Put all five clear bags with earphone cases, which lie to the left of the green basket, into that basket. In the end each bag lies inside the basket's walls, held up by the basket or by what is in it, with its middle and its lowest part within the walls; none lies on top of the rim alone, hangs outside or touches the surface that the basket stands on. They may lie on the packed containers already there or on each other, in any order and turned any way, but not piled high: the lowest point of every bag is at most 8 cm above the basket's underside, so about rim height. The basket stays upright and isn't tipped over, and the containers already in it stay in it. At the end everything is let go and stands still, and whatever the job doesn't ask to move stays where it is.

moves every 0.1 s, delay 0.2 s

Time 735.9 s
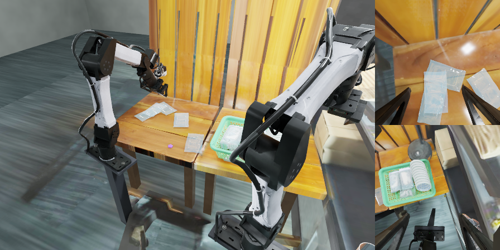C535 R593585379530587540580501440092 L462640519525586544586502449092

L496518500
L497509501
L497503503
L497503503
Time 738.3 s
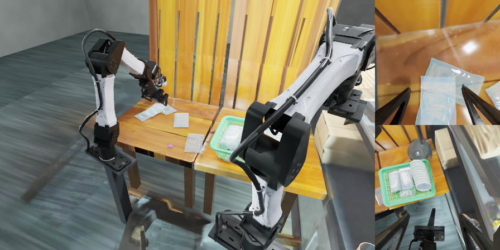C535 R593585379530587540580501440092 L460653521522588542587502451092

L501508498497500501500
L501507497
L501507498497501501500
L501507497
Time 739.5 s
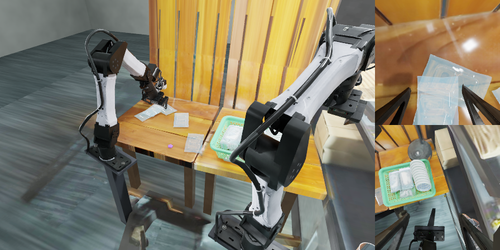C535 R593585379530587540580501440092 L460657520521590539588501452092

L499501499500500501480
L499501499500500501484
L499501499500500501484
L499501499500500500484
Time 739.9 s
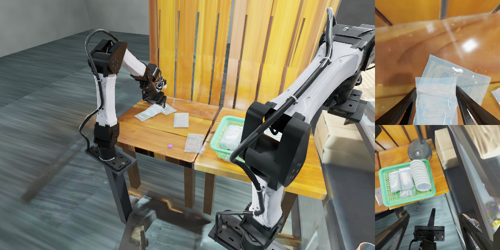C535 R593585379530587540580501440092 L460657520521590539588501452068

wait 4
L501487500
L502473502
L514457494500504500490
L527443489503507499490
L545433479507512497490
L559430470509517495490
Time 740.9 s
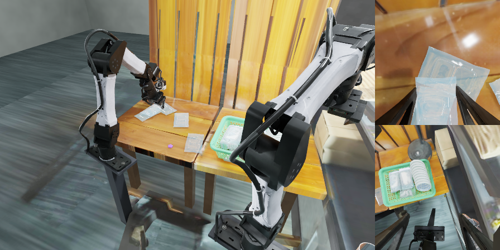C535 R593585379530587540580501440092 L459655516518593532587500451068

L563435460508519495490
L561441457507520495490
L561446454506521495490
L561449452505522494490
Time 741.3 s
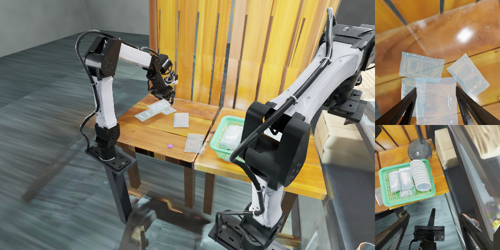C535 R593585379530587540580501440092 L475641503523593529576501435068

L563455450504524494490
L564460448504525494490
L566468446503526494490
L566478444502527495490
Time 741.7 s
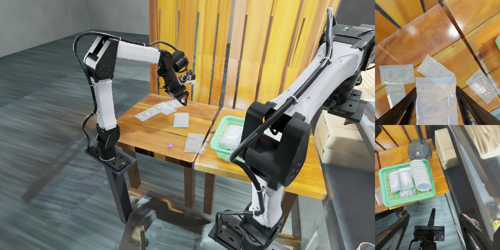C535 R593585379530587540580501440092 L494632485530593522557501418068

L565487442500528498490
L564491440500529499490
L566488439500529497490
L566487438499529496490
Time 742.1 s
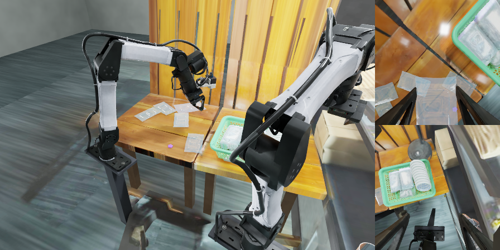C535 R593585379530587540580501440092 L515628468536592514533502406068

L565487437499529496490
L565488436499529497490
L563489435499528497490
L563489436498527496490
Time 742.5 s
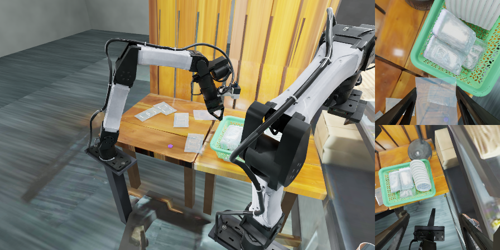C535 R593585379530587540580501440092 L535628449538592503505502400068

L554498442498524496490
L547507449498521495490
L530524462498519497490
L519536473498517497490
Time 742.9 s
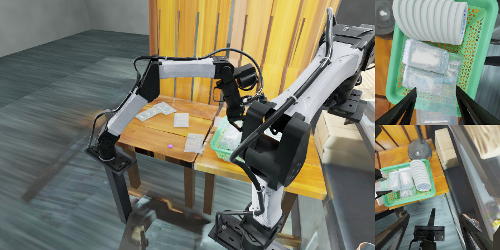C535 R593585379530587540580501440092 L555630432537593494481501402068

L509539482498514498490
L499543485498512501490
L497534487498509501490
L498525488498507500490
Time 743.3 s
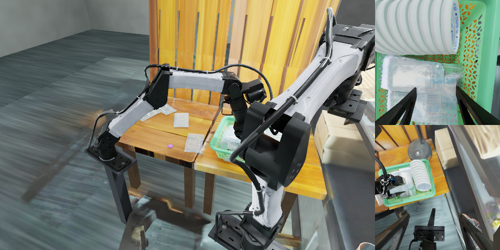C535 R593585379530587540580501440092 L562643426539592489469502405068

L496515488497506501490
L492514488497505503490
L492514488497505504490
L492514488497504504490
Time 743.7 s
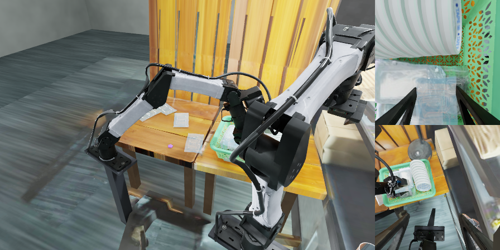C535 R593585379530587540580501440092 L563647426541590489466504406068

L492514488497504505490
L492514488497504505490
L493514488497504504490
L493514488497504504490
L492506488497504505517
L492499488497504505517
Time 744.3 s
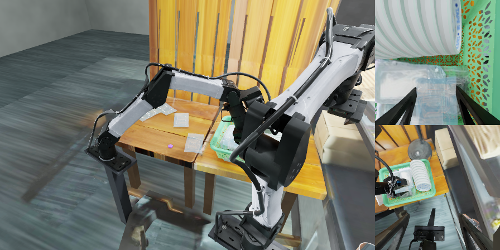C535 R593585379530587540580501440092 L563647426542590489466504406068

L494499489497504504512
L499499493499503501500
L501497493499503500500
L501494493499503500500
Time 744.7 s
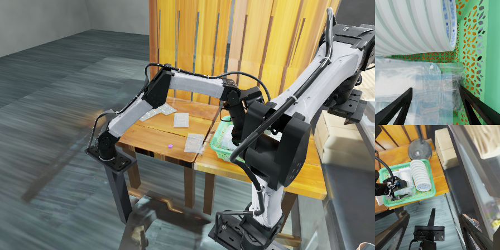C535 R593585379530587540580501440092 L561647424538591487465501406083

L499479495499503500500
L498464496499503500500
L494454502499497497500
L489451507499491495500
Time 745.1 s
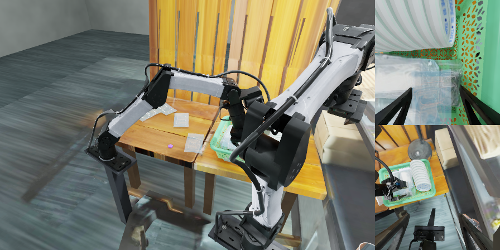C535 R593585379530587540580501440092 L559646424534593486465499406083

L472458517498477496508
L461455527498464495508
L459459531499455494500
L460468532499451494500
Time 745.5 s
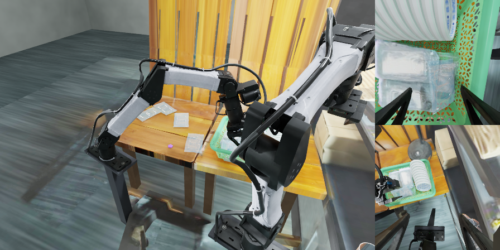C535 R593585379530587540580501440092 L552640427534594490476498403089

L462478530499449496500
L462483530498448496500
L464482531499447495500
L464480532500446493500
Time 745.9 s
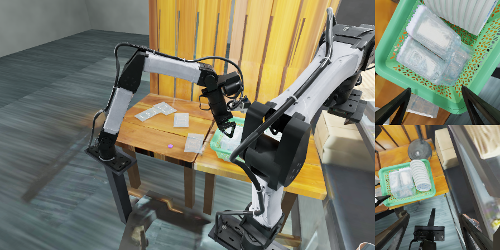C535 R593585379530587540580501440092 L538635436536593507522499402091

L463479532501446492500
L460480532501446493500
L458487533501447493500
L458494533502447492500
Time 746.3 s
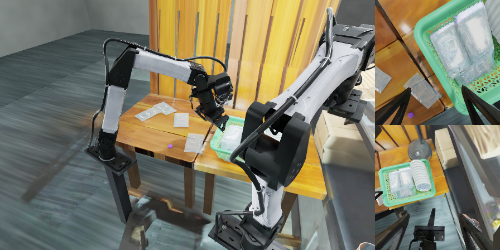C535 R593585379530587540580501440092 L526635444528593524567499426091

L465510526502452493500
L472523519503458493500
L484529511503472493500
L490532507502483495500
